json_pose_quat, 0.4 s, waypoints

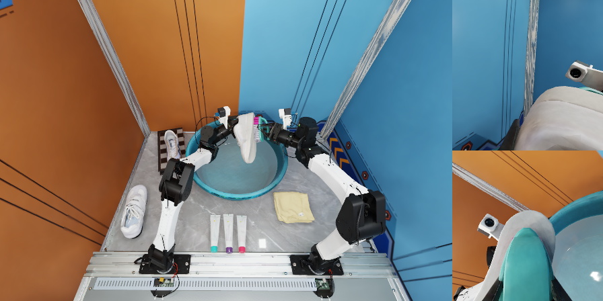R 451 -88 333, 57 82 -11, 40 -39 -83, 44. L 529 -19 329, 39 -84 39, -92 -40 6, 15. Camera -124 57 882, 64 1 -77, 1 -100 0
{"right": {"position": [0.451, -0.088, 0.333], "rotation": [0.552, -0.746, 0.009, -0.374], "gripper": 0.044}, "left": {"position": [0.529, -0.019, 0.329], "rotation": [0.472, 0.474, -0.282, 0.688], "gripper": 0.015}}

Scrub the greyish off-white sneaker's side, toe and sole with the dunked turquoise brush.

{"right": {"position": [0.371, -0.077, 0.332], "rotation": [0.556, -0.747, 0.017, -0.365], "gripper": 0.034}, "left": {"position": [0.536, -0.015, 0.332], "rotation": [0.465, 0.481, -0.267, 0.694], "gripper": 0.000}}
